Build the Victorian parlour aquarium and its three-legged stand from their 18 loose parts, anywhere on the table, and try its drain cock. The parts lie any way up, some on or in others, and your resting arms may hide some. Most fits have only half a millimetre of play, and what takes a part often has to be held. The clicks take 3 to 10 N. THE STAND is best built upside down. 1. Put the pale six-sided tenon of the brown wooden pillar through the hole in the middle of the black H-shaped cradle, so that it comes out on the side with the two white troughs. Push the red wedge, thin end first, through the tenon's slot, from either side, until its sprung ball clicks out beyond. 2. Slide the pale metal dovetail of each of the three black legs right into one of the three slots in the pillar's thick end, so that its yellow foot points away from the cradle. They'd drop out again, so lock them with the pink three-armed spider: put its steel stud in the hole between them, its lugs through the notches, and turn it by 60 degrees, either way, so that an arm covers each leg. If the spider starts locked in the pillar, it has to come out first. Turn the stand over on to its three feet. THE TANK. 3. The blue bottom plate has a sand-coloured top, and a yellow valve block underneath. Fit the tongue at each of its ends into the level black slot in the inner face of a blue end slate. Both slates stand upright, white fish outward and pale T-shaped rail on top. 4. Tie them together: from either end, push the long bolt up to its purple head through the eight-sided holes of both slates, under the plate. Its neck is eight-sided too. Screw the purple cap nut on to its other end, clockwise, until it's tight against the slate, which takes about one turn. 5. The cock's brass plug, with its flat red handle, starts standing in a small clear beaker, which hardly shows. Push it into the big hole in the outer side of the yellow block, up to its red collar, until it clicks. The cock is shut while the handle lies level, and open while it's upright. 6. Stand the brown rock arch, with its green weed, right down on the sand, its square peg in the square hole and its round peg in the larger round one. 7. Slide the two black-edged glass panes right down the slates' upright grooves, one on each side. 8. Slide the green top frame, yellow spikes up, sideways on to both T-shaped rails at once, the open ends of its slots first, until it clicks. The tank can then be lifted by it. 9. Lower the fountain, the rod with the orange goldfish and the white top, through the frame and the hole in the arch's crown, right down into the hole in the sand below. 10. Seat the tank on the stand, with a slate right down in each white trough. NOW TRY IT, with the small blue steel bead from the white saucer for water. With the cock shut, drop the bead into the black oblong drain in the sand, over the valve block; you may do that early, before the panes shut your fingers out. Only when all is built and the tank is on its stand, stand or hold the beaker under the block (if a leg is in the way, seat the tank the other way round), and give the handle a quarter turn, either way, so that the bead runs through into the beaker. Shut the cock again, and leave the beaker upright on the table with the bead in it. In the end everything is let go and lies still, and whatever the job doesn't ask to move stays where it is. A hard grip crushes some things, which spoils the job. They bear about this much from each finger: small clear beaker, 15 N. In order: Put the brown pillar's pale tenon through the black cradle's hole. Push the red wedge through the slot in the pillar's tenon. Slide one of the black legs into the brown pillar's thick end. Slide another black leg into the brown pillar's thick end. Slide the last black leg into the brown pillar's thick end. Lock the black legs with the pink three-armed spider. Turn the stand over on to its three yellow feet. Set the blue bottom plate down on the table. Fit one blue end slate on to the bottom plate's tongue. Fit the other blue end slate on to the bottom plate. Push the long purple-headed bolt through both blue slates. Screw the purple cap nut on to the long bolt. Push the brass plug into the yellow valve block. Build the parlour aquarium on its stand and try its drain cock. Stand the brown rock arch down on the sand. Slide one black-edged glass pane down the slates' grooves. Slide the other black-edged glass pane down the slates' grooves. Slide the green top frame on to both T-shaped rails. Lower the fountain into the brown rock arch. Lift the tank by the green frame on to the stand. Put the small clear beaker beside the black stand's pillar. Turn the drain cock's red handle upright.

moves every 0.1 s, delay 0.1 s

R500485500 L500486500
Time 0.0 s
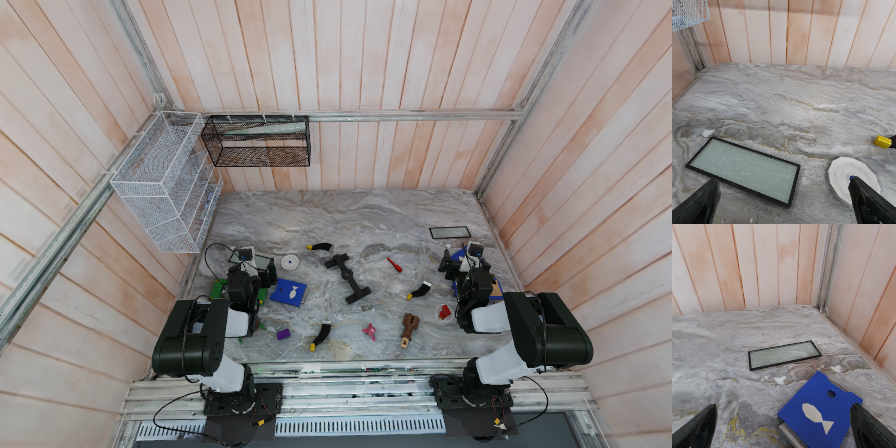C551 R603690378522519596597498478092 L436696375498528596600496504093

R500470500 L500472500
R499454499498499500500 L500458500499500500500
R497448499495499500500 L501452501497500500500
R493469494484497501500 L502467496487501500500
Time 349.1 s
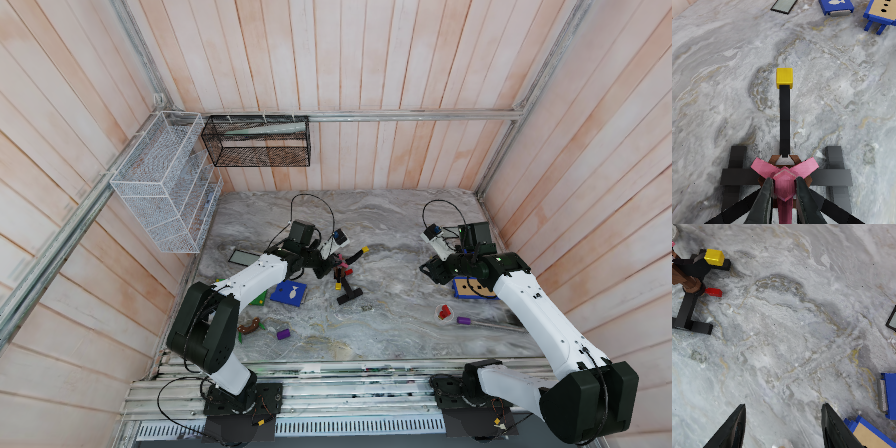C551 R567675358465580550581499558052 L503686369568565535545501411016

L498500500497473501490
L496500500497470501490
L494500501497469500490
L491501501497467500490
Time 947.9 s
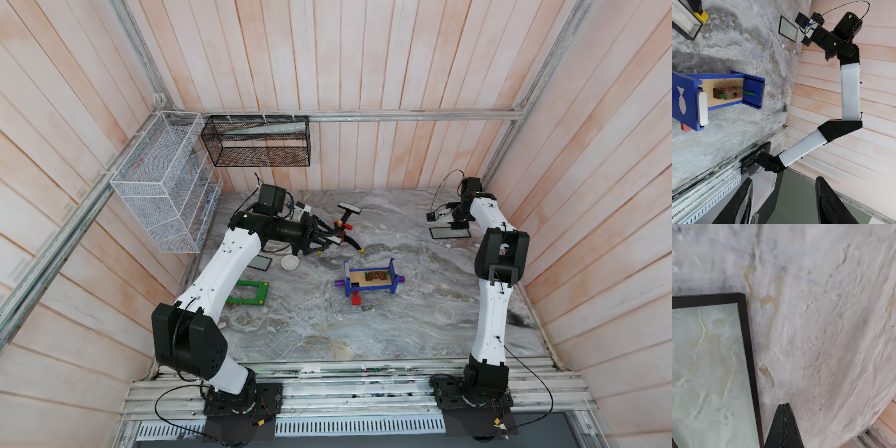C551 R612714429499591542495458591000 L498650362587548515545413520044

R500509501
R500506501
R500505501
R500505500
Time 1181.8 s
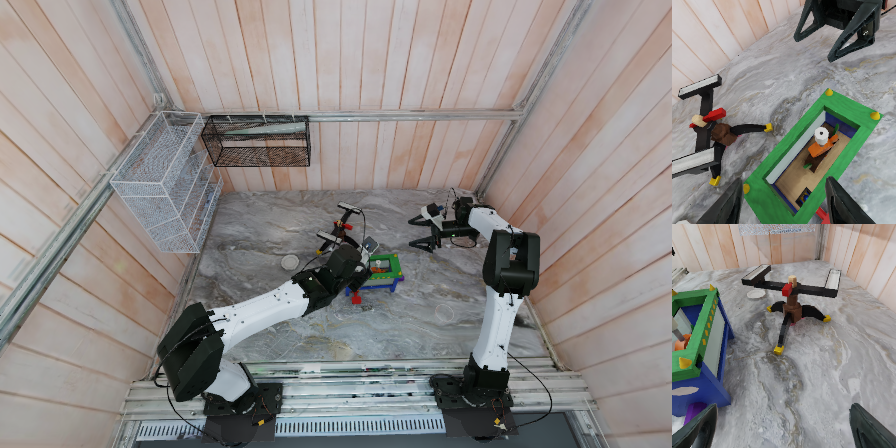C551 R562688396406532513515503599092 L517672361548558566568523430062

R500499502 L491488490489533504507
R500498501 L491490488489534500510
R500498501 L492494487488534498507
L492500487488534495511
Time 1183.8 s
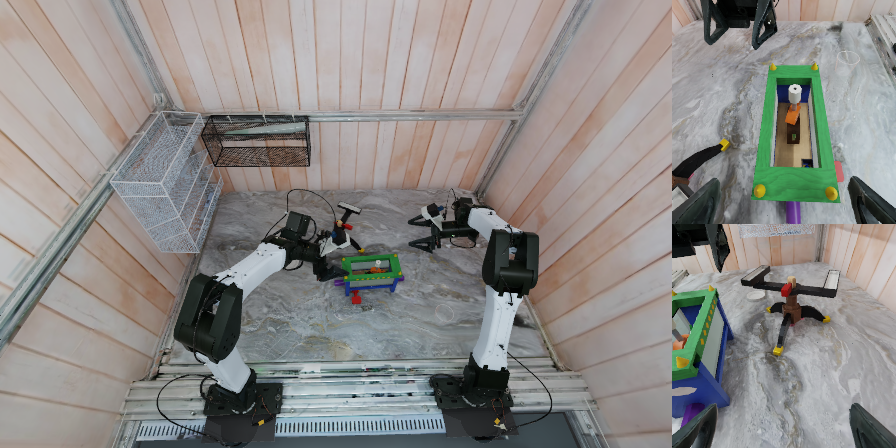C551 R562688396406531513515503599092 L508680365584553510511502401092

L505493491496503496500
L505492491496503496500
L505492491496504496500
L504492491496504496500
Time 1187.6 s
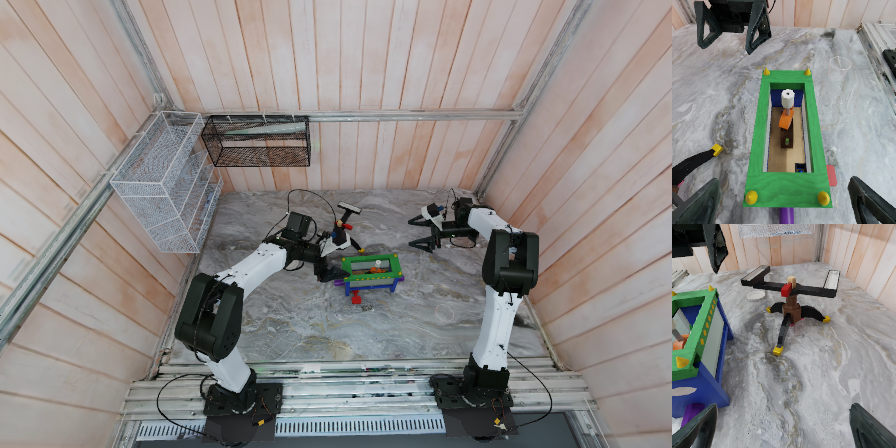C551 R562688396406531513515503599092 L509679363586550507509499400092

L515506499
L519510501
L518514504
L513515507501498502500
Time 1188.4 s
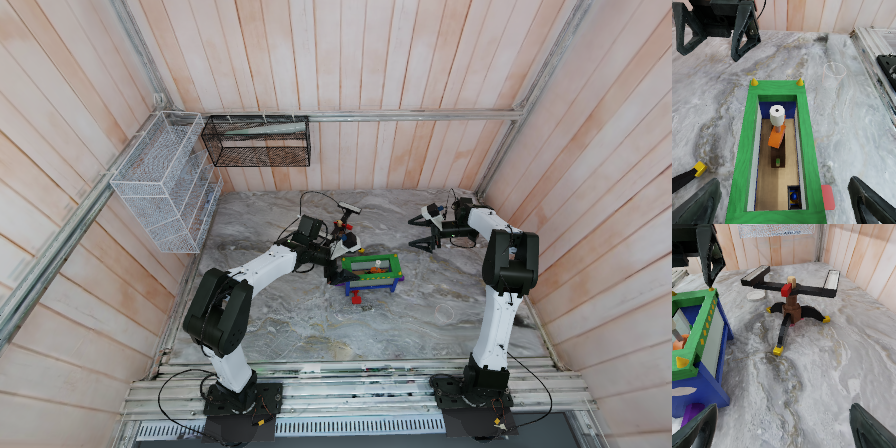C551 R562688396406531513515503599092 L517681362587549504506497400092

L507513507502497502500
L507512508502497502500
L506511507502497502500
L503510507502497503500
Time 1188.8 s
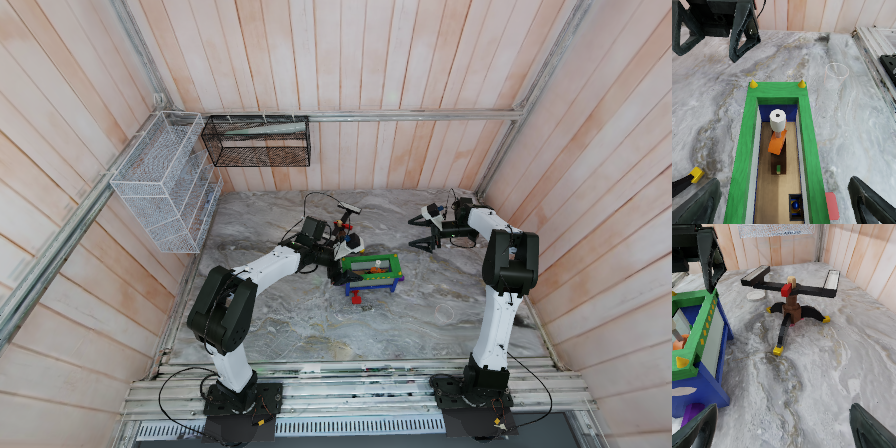C551 R562688396406531513515503599092 L519683362587549503505497400092

L500508507502497502500
L499507507502497502500
L499507507502497502500
L499507507502497502500
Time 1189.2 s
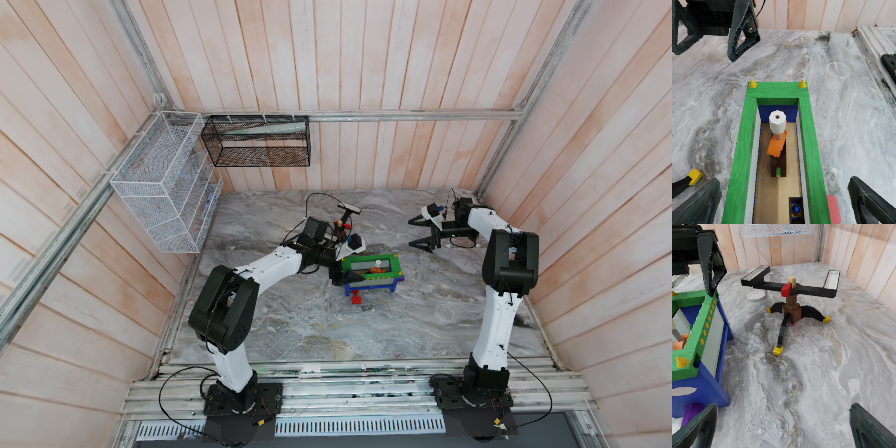C551 R562688396406531513515503599092 L520683362587549504506497400092

L499507507502497502500
L499507507502497502500
L499507506502498502500
L499508506502498502500
L499507505502498502500
L499505504502498502500
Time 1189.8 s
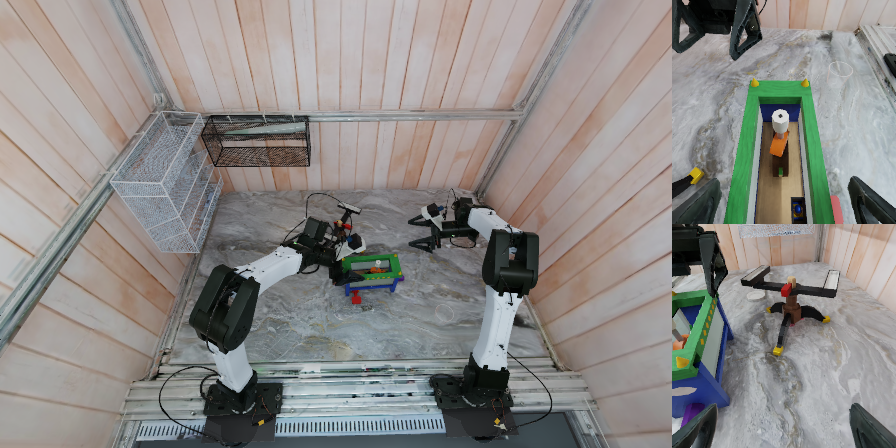C551 R562688396406531513515503599092 L520684363587549504506498400092

L499505504
L499505503
L499504503
L499504503
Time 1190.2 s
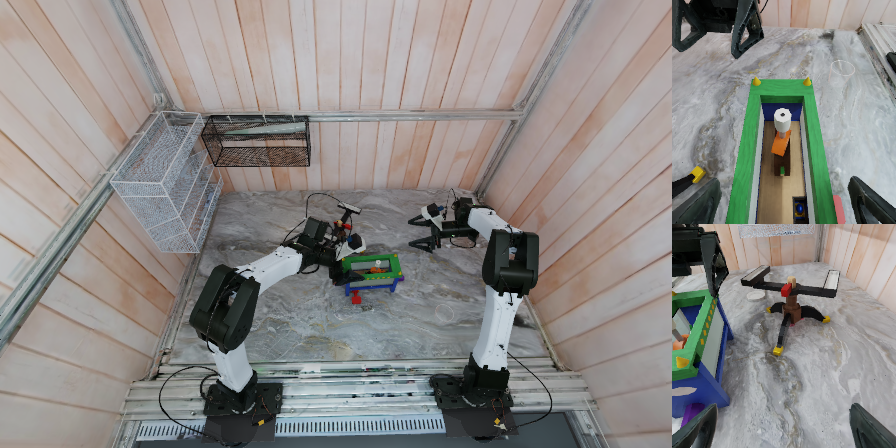C551 R562688396406531513515503599092 L520684363586550505507498400092

L499504503
L499504503
L499504503
L499504502
L499503501
L500503501
L500502500
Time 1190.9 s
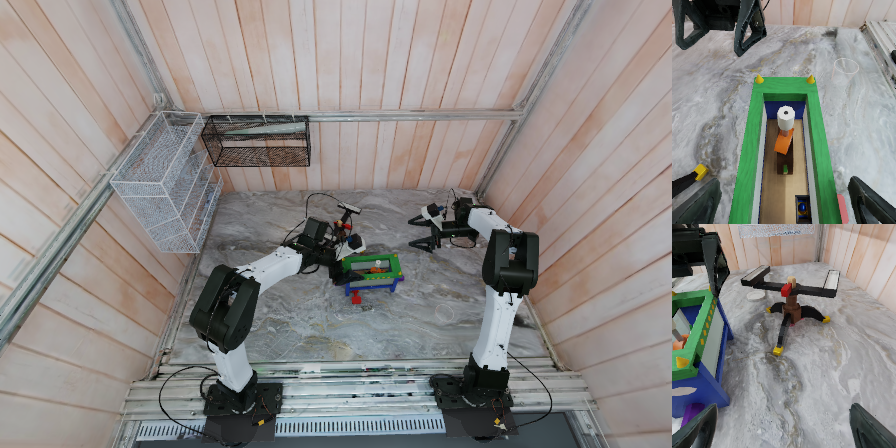C551 R562688396406531513515503599092 L519685364586551507508499400092

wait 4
L503505500
L507508500
L506507501
L507507501
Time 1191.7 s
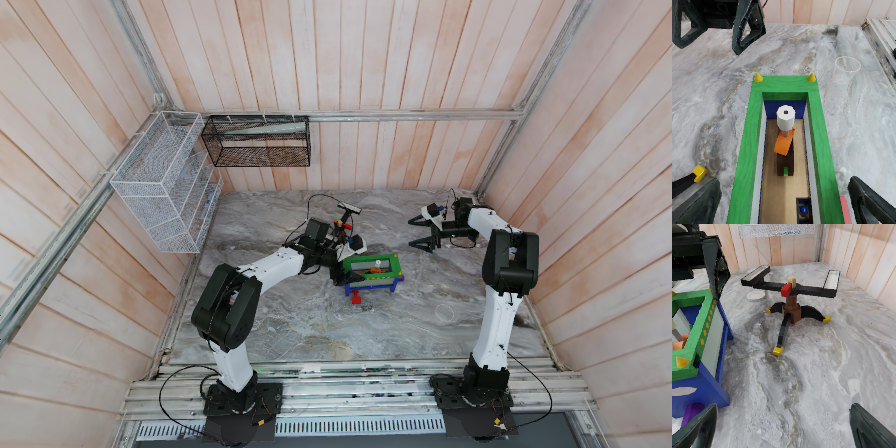C551 R562688396406531513515503599092 L521687363586551506507500400092

L506504502
L507504502
L507505502
L506506502
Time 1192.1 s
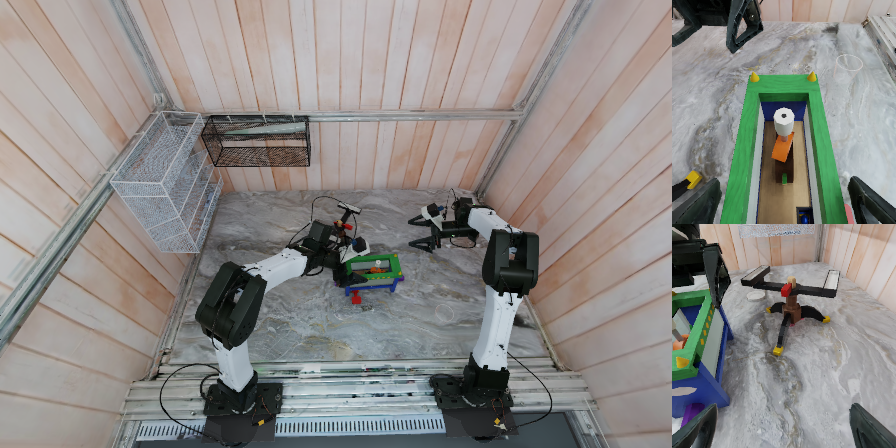C551 R562688396406531513515503599092 L523689364586551506507500400092

L506506502
L505504502
L503502502
L501500502
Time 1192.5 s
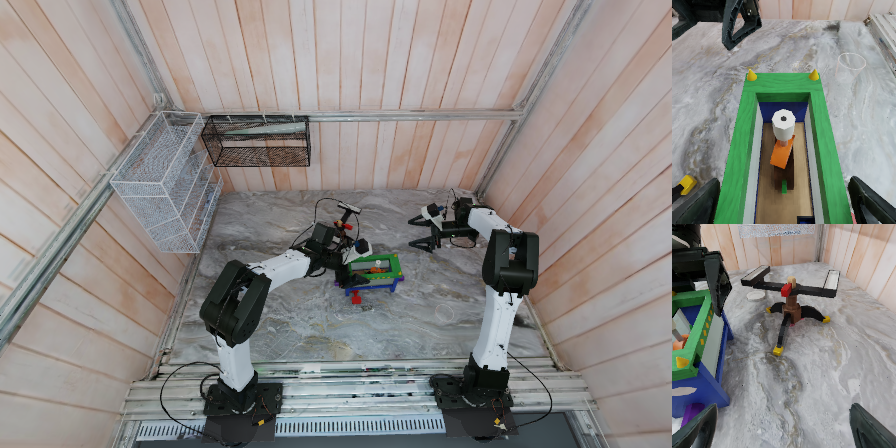C551 R562688396406531513515503599092 L524690364586551506507500400092

L501500502
L501500502
L501500502
L501500502
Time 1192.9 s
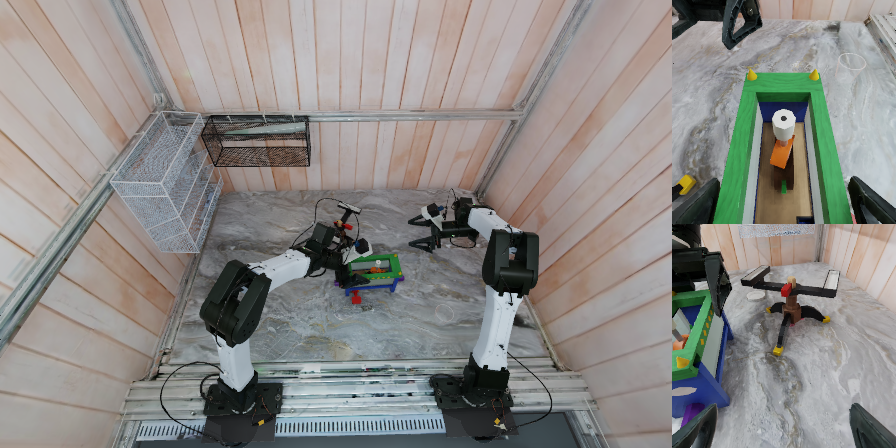C551 R562688396406531513515503599092 L524690364586551506508499400092

L501500502
L501500502
hold
hold
hold
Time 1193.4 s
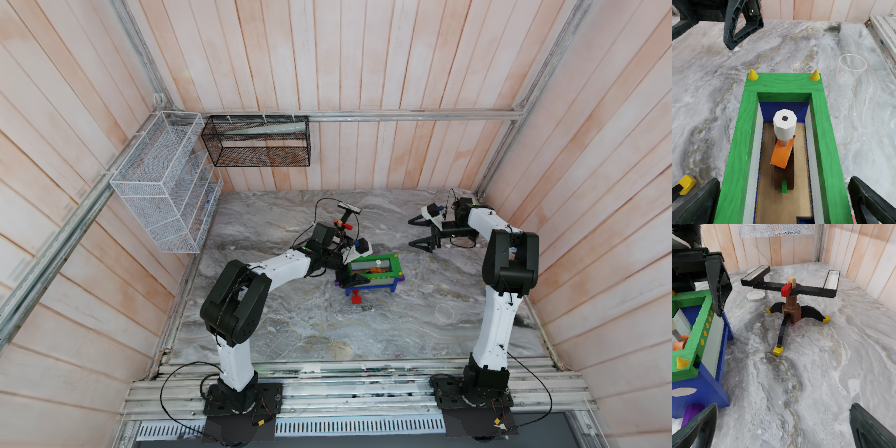C551 R562688396406531513515503599092 L524690364586551506508499400092

hold
hold
L500500500500500501472
L500500500500500501472
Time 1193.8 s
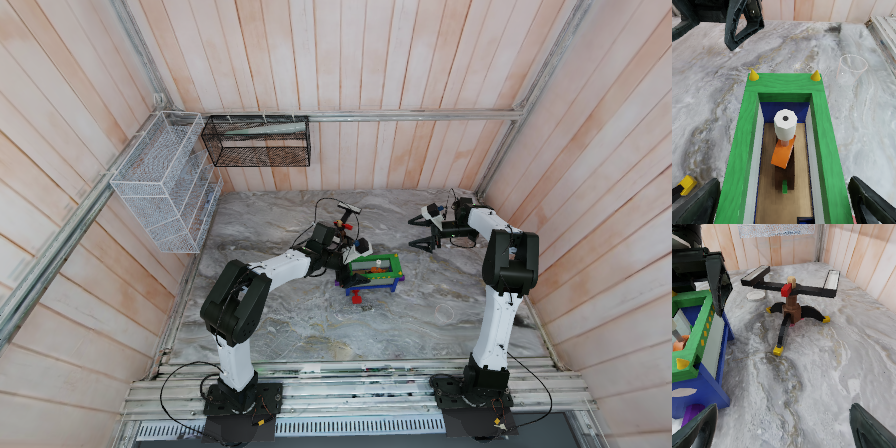C551 R562688396406531513515503599092 L524690364586551507508499400082

L500501500500500501483
L500502499500501501487
L500501499500501501487
L500502498500501501487
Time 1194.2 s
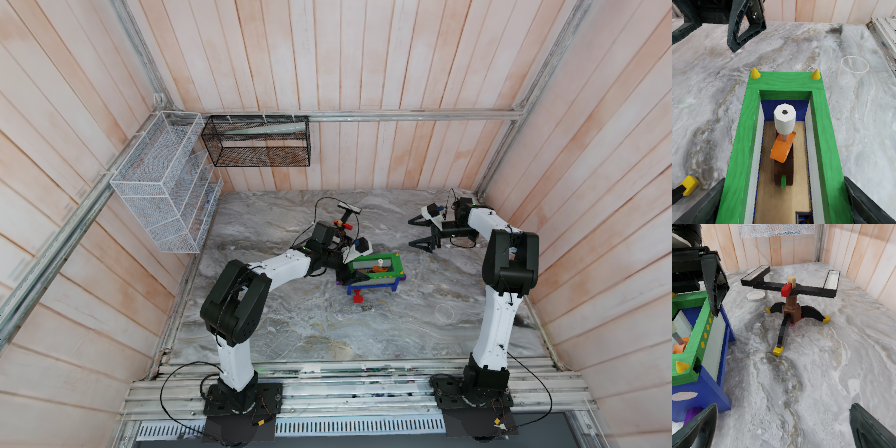C551 R562688396406531513515503599092 L525690365586550507509499400078

L499502499
L499502499
L500502498
L500501498
L500502499
L500502498
L500502498
L500502498
L500502498
L500502498
L500501499
L500501499
L499502499
L499498499
L499495499
L499491498
L499488498
L499485499
L499482499
L500478499
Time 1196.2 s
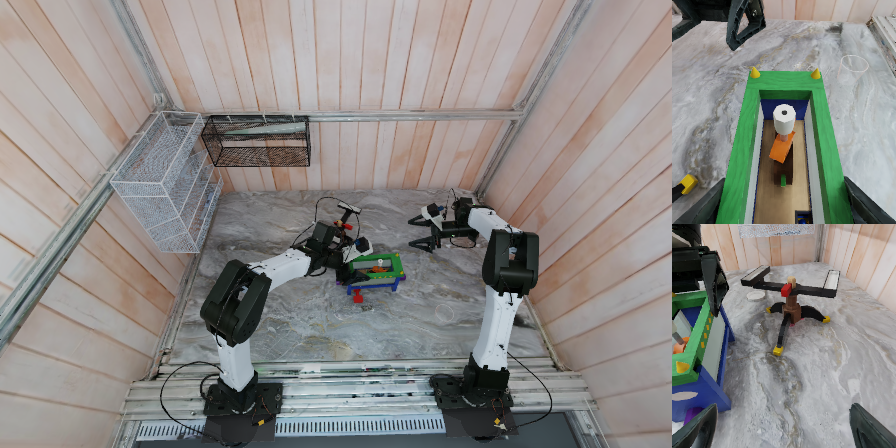C551 R562688396406531513515503599092 L524690364585552507509498400078

L500474499
L500470499
L500465499501501497490
L500461499502501497490
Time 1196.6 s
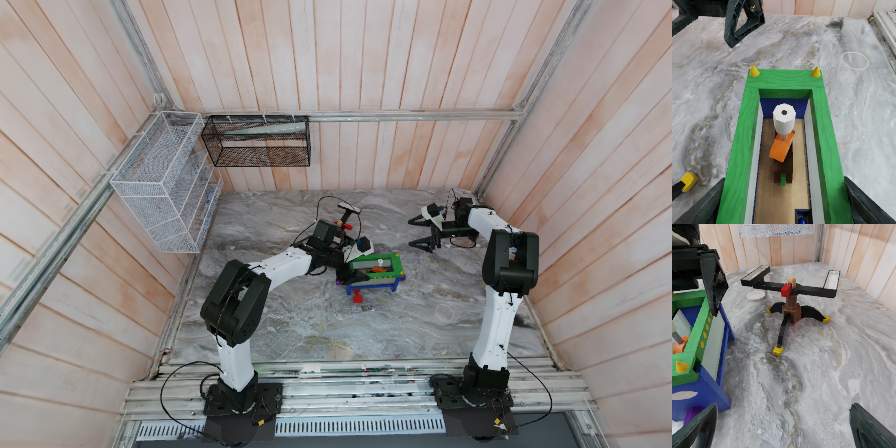C551 R562688396406531513515503599092 L524690364584554506508498400078

L500456499502501496490
L500452499502501495490
L500448499503501494490
L501444499504501493490
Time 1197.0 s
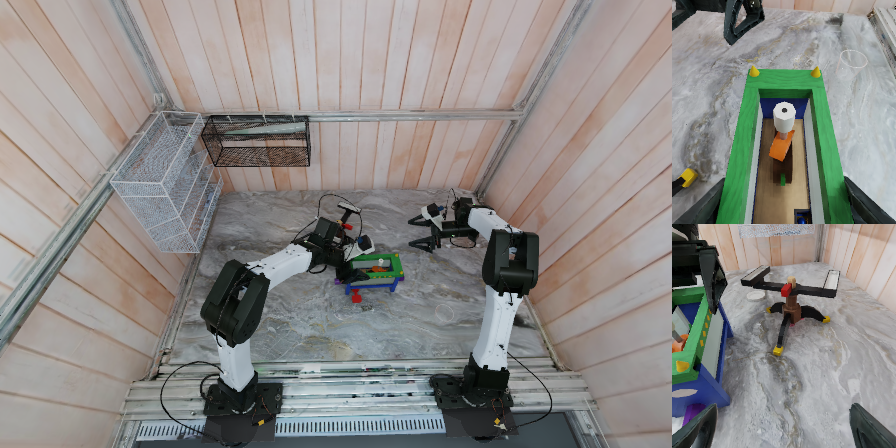C551 R562688396406531513515503599092 L524688364582557505509495401078

L501439499505501492490
L502435499505501491490
L502431499506502490490
L503424499507502489490
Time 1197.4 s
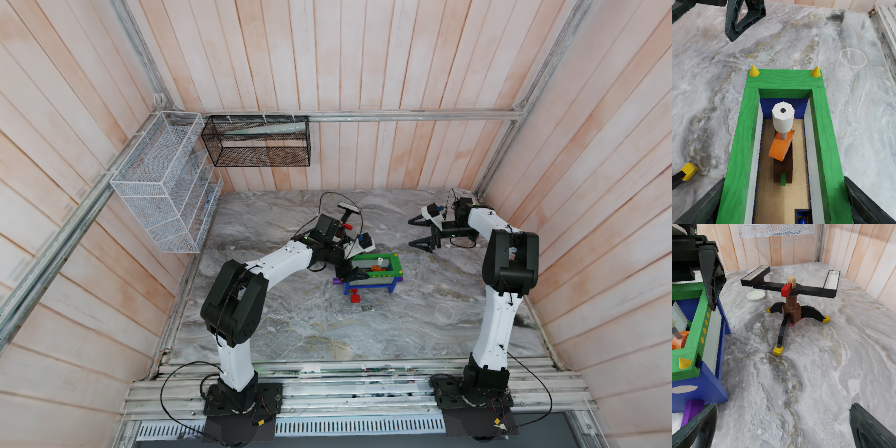C551 R562688396406531513515503599092 L523687364580560504510492401078

L504426500509502488490
L505427500510503487490
L506429501511503485490
L507429501511503485490
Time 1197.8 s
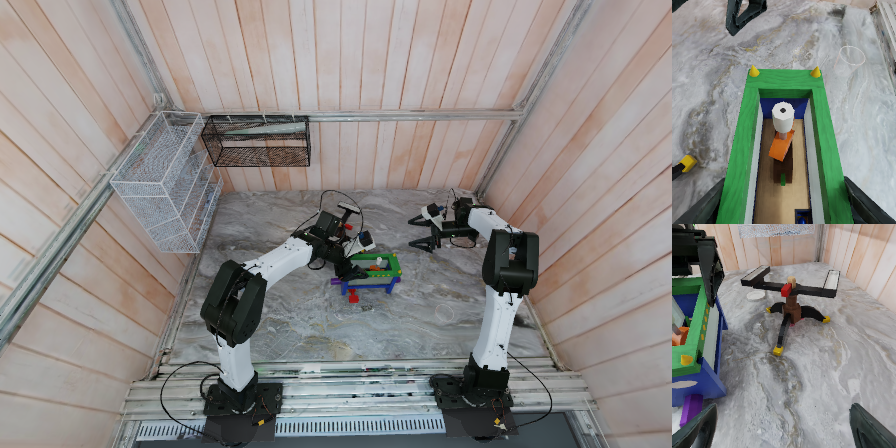C551 R562688396406531513515503599092 L522686364578563503511490401078

L507421501512503485490
L507421501512503485490
L507422501512504484490
L508424501513504483490
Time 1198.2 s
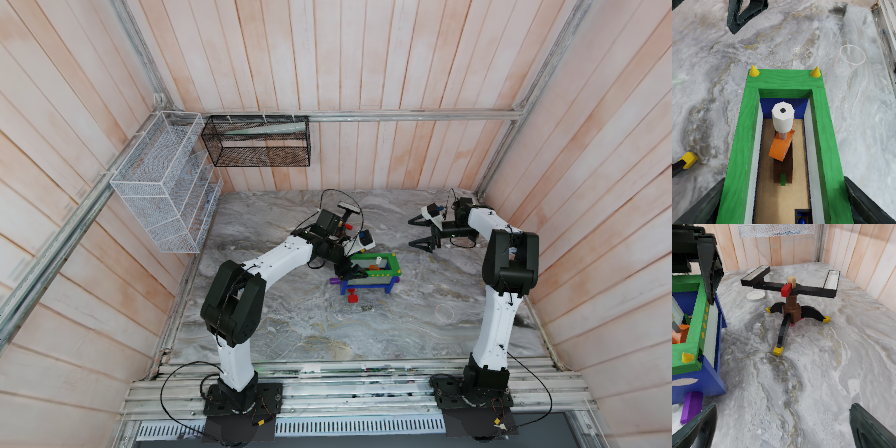C551 R562688396406531513515503599092 L522685364576564503512489401078

L509424500513504483490
L509424501513504482490
L509424501513504482490
L509424501513504482490
L509423501513504482490
L509424501513504482490
L509424501513504482490
L509423501514504482490
L509424501513504482490
L509423501513504482490
L500500500500500500490
hold
L500497500
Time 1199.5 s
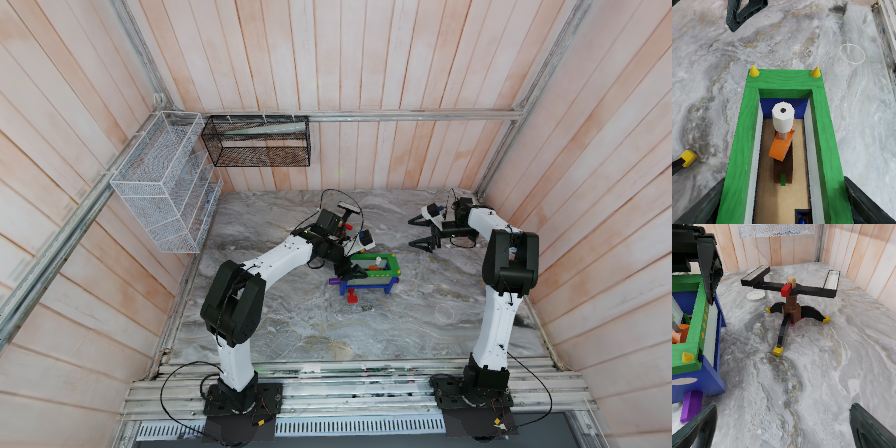C551 R562688396406531513515503599092 L522686364576565502512489401078

L500496500
L500496500
L500488500500499498490
L501481500500500497490
L501474500501500496490
L501467500502500495490
L502460500502500494490
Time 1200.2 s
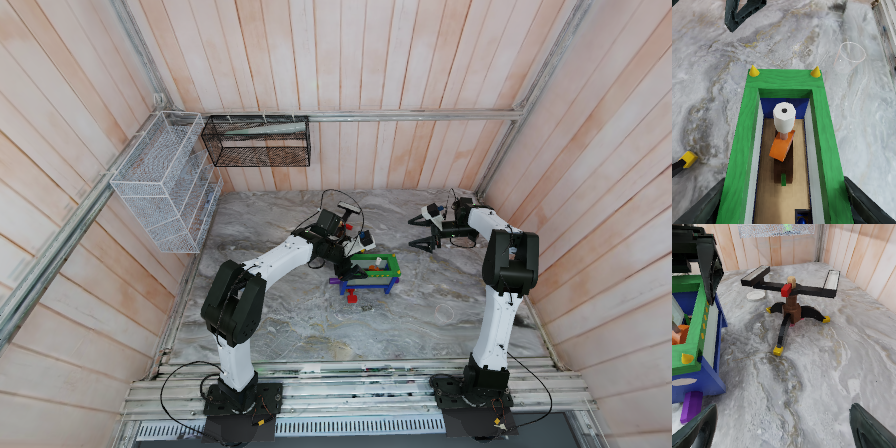C551 R562688396406531513515503599092 L522686364576565502511490401078

L502453500503500493490
L503446501504501492490
L504440501505501490490
L506434501506502488490
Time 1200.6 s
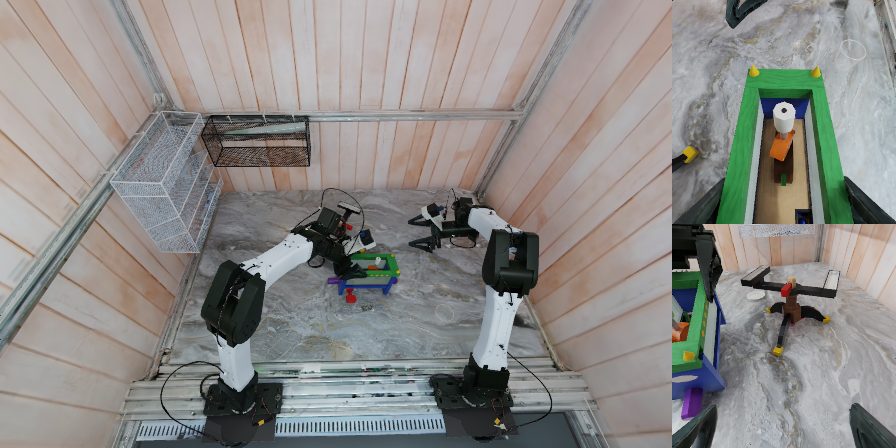C551 R562688396406531513515503599092 L521685363573568502513488402078

L508429501508502485490
L510423502509503483490
L510425502510503483490
L510428502510503483490
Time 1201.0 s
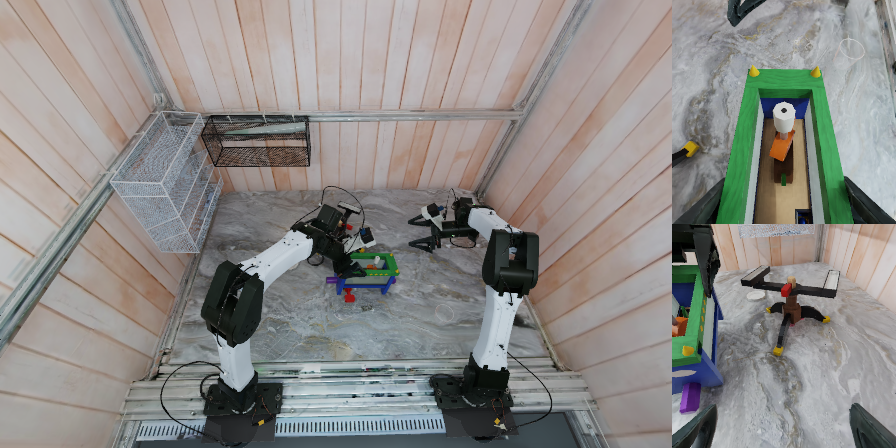C551 R562688396406531513515503599092 L520682363572569501514488402078

L510424501510504482490
L509427500510504483490
L510427500510504482490
L511423500511504481490
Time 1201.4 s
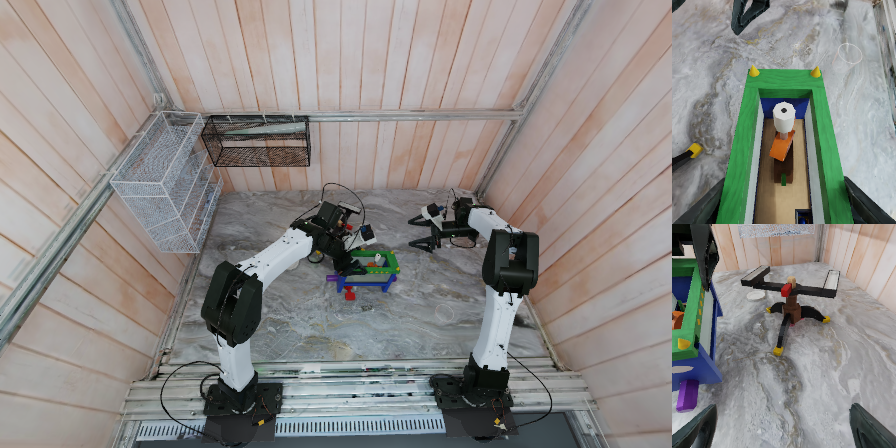C551 R562688396406531513515503599092 L521680364572569502514488402078

L510426499510504482490
L510426499510504482490
L510428499510504482490
L510423498511504481490
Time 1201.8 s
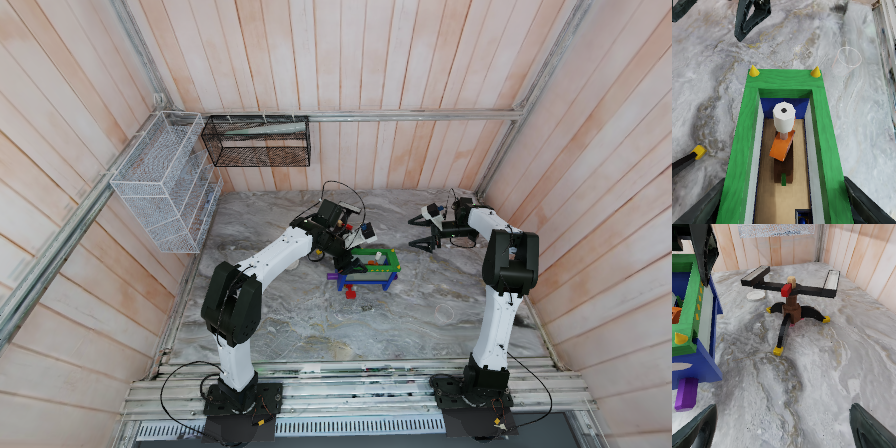C551 R562688396406531513515503599092 L521679364573569502514489402078

L509424498510504481490
L509425498510504481490
L510426498511504481490
L510427496510505481490
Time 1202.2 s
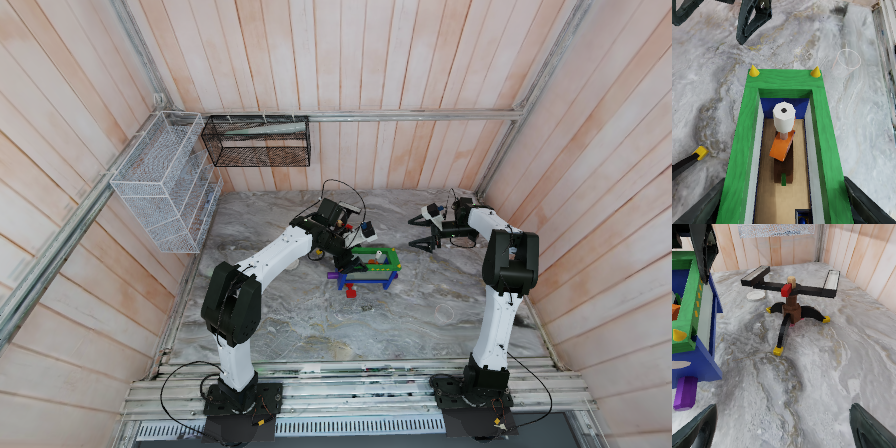C551 R562688396406531513515503599092 L521678364573569502514489402078

L510427496510505481490
L509428497510504482490
L510428497511505481490
L510427497511504481490
L509428497511504481490
L510428497511504481490
L509428498511504481490
L509428497511505481490
L509428497511505481490
L500500500500500500490
hold
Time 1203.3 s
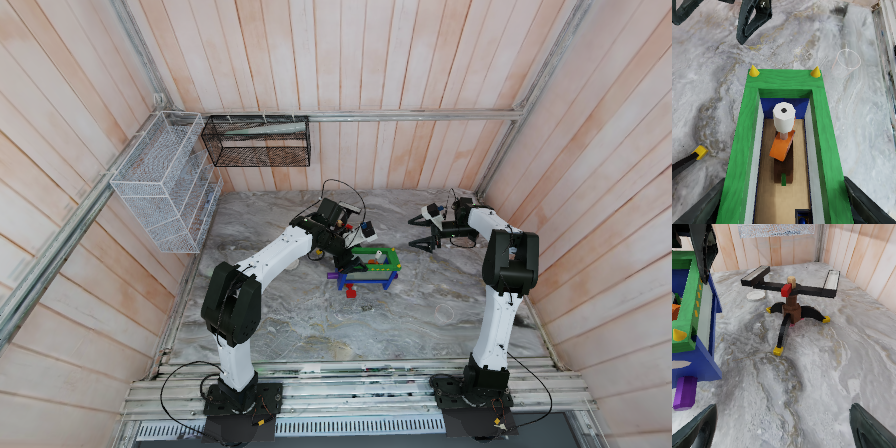C551 R562688396406531513515503599092 L521678364572569502514488402078

L500497501
L502484499502501495490
L505474499503501493490
L505474499503501493490
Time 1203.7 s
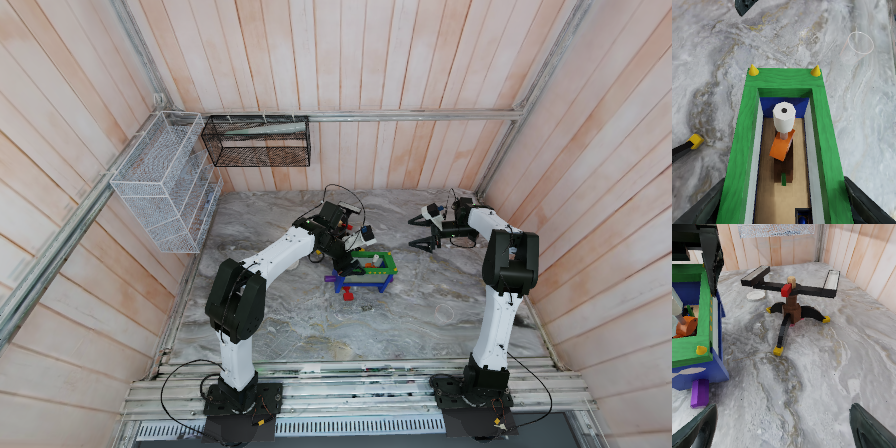C551 R562688396406531513515503599092 L520684365569573502516487402078

L504474499503501493490
L504474499503501493490
L505466498504502491490
L505459498505502489490
L506451497506502488490
L506444497507503486490
L507437496508503484490
L507429496509504483490
L508422495510504481490
L508422495510504481490
L509423495510504481490
L510424496510504481490
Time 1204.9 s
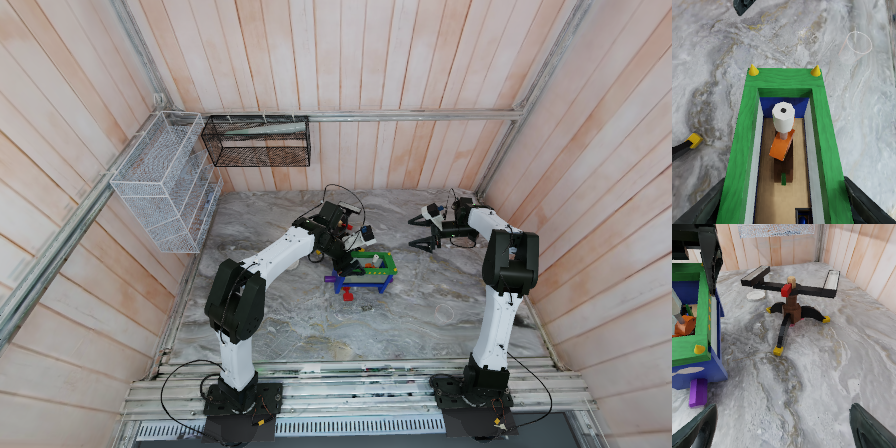C551 R562688396406531513515503599092 L519683364568573501516486402078

L510424496510505481490
L510424496510505481490
L510425497510505481490
L511426496511505481490
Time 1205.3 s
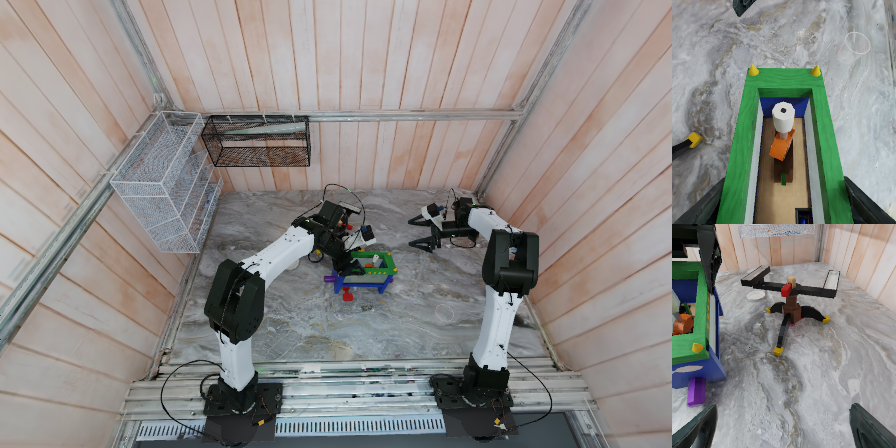C551 R562688396406531513515503599092 L519682364568573501516486402078

L511427496510505481490
L511427496510505481490
L510427497510504481490
L511427497511505481490
L511427497511505481490
L511427497511505481490
L500500500500500500490
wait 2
L501494499
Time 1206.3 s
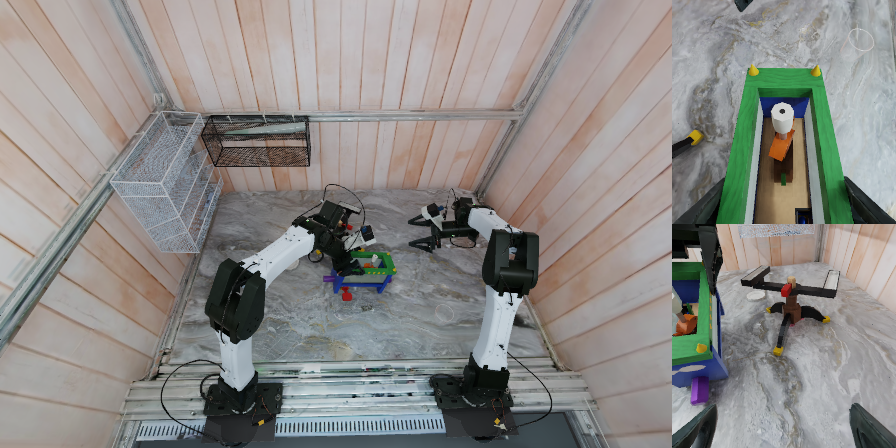C551 R562688396406531513515503599092 L519683365567574501517487402078

L501494499
L501495499
L502487499501501496490
L503479499502501494490
L504472499503501493490
L505465498504502491490
L506458498505502489490
L507450498506503487490
L508443497507503486490
L510436496508504484490
L512429496509505482490
L512424495510505480490
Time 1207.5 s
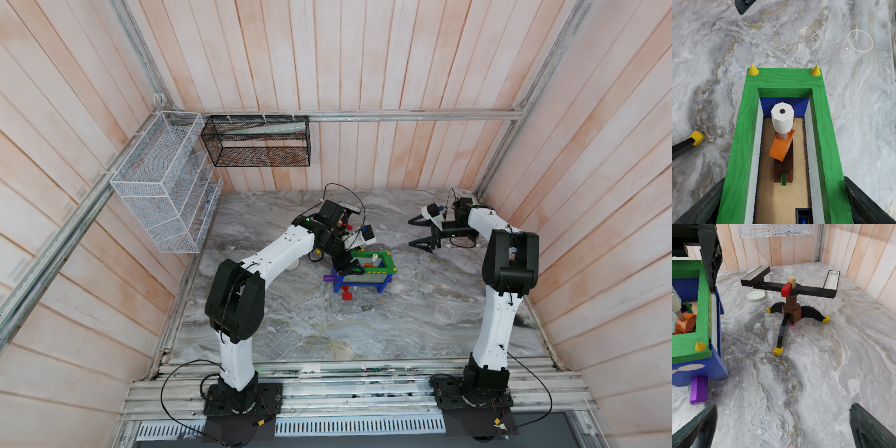C551 R562688396406531513515503599092 L519682365567574502517487402078

L512427494509505481490
L511425492509506480490
L512424493509506480490
L511429492508506481490
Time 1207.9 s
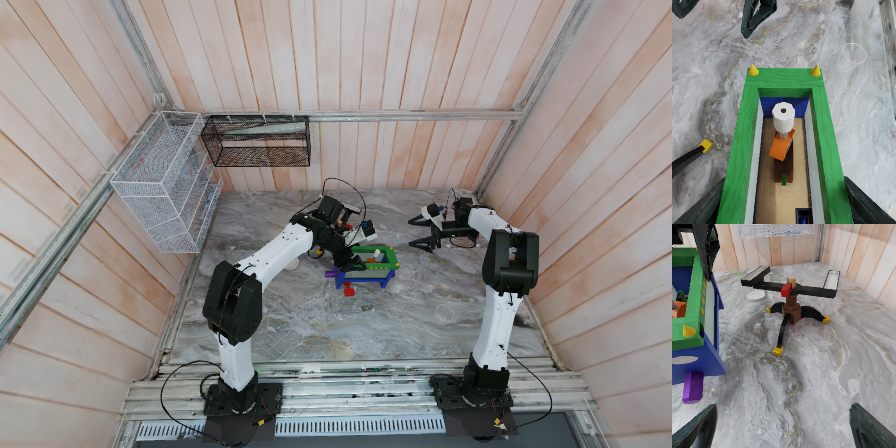C551 R562688396406531513515503599092 L520676366570571503515490402078

L510426491509506480490
L510423490509506480490
L509427491509506481490
L509423491510506480490
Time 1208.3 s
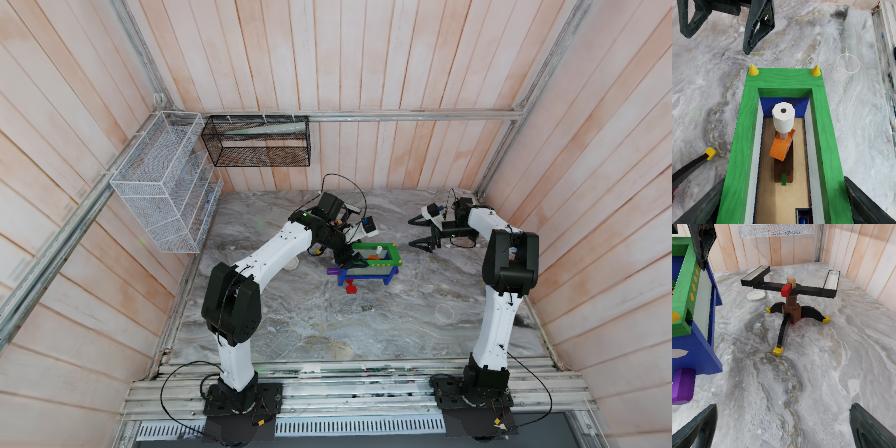C551 R562688396406531513515503599092 L521673366572569504514491401078

L508429491509506481490
L508426490509506480490
L508429490509505481490
L508424490510506480490
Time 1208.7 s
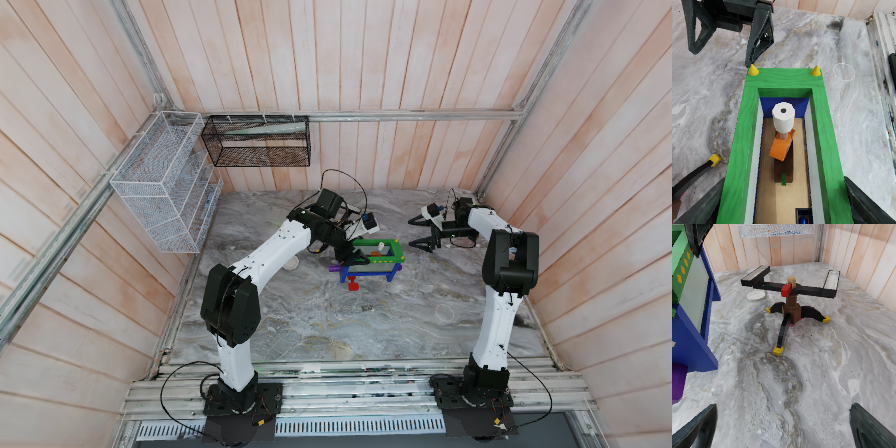C551 R562688396406531513515503599092 L522669366575566504513492401078

L507427490510506480490
L508422490511506479490
L507426490510506480490
L507429491510506481490
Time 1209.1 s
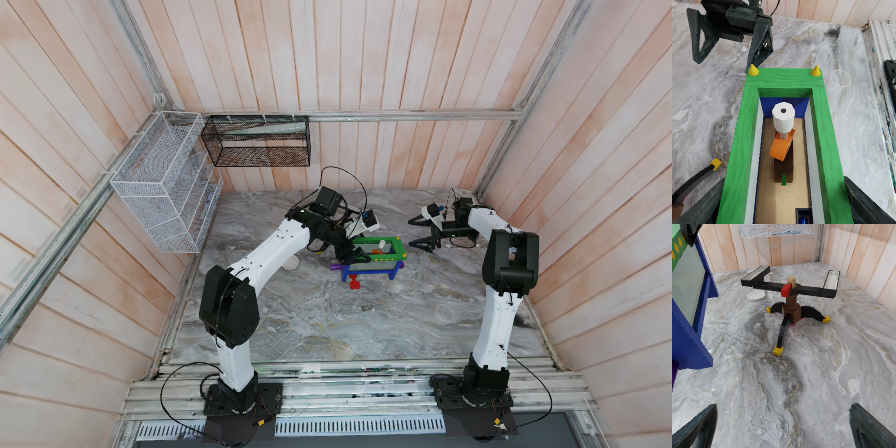C551 R562688396406531513515503599092 L523666365576564504512492401078

L506432491510506482490
L506435491510506482490
L505437491509505483490
L505438491509505483490
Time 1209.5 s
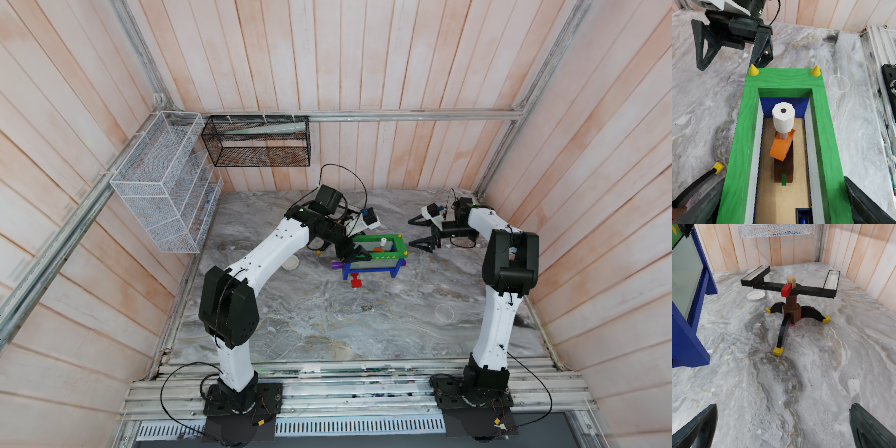C551 R562688396406531513515503599092 L523664366577563505512492401078

L505438491509505483490
L505438491509506483490
L505438491510506483490
L505438491510506483490
L505438491510506483490
L505438491509506483490
L505438491510506483490
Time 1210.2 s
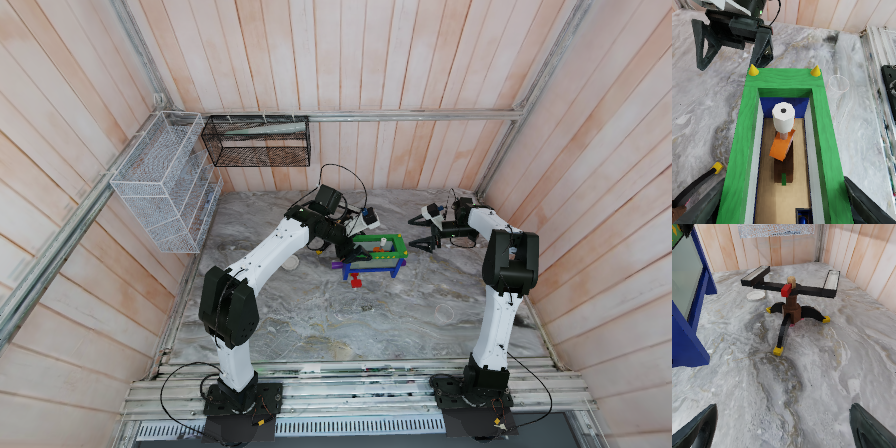C551 R562688396406531513515503599092 L523663366578563505512492401078

L505441490509505484490
L505447490508505485490
L506452491507505486490
L506454492507505487490
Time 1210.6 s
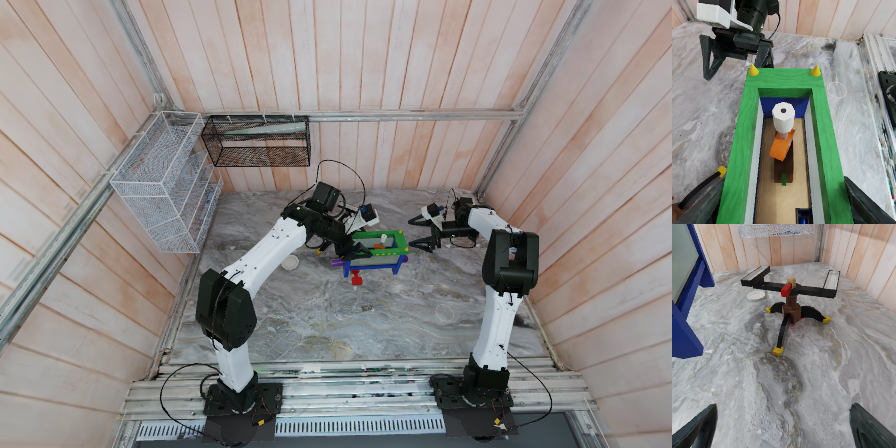C551 R562688396406531513515503599092 L523660365579561506512494401078

L506455492507505487490
L506455492508505487490
L506455492508505487490
L506455492507505487490
L506455492507505487490
L506455492508505487490
L506455492508505487490
L506455492508505487490
L506455492508505487490
L500500500500500500490
L500500500
L500504500
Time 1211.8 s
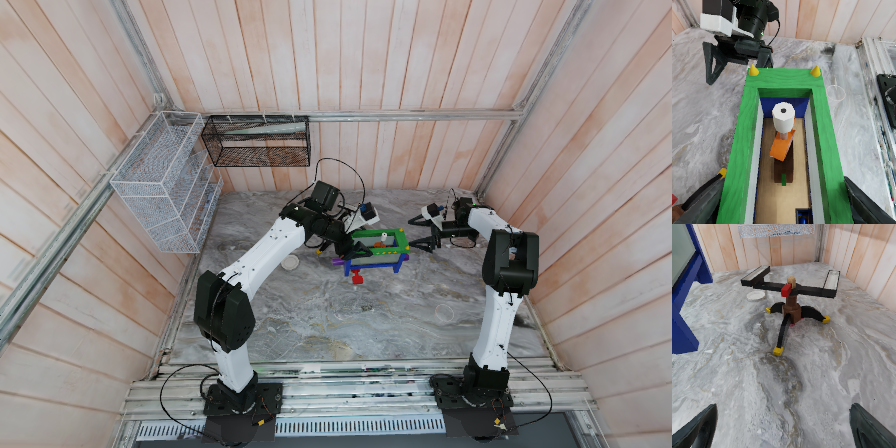C551 R562688396406531513515503599092 L523658365580559506512495401078

L500504500
L500504501
L501504501
L501504501
L502498500500501499490
L503493499501502497490
L505488498502503496490
L506483497503503494490
L507477497504504492490
L508473496505505491490
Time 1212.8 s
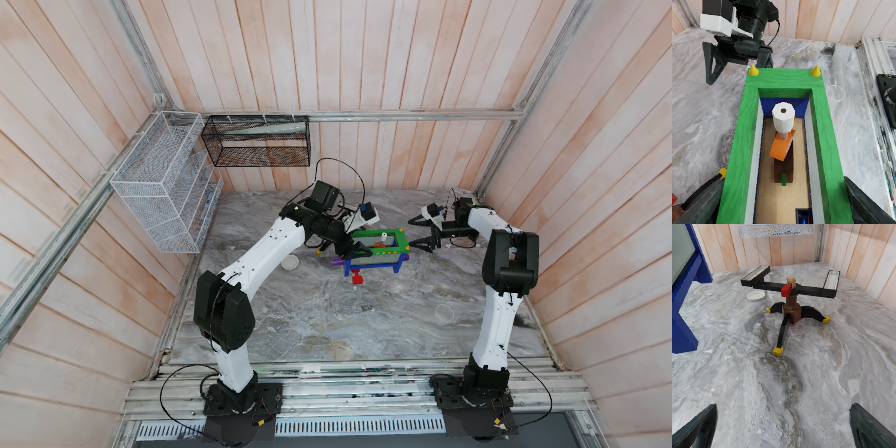C551 R562688396406531513515503599092 L523658365580559506512495401078

L508474495505505491490
L507475495505505492490
L506478495504504493490
L505480496503504494490
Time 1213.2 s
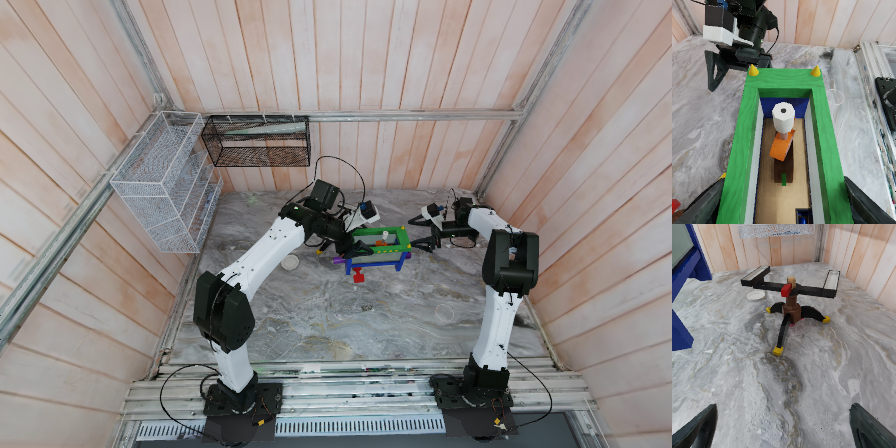C551 R562688396406531513515503599092 L524656365582557506511496401078

L505481496503504494490
L505482496503504494490
L505484495502504494490
L504486495502503495490
